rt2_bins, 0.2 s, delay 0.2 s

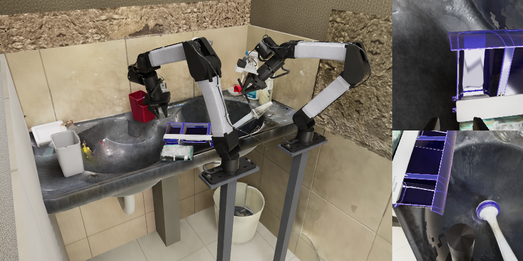R 227 -41 195, 41 54 -73, 86 -49 13, 8. L 345 286 116, 8 -25 -96, -62 -77 15, 30. Camera -682 735 663, 75 -45 -49, -51 -86 0

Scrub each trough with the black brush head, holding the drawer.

0 130 112 123 111 135 130 255 128 128 128 128 128 128 171
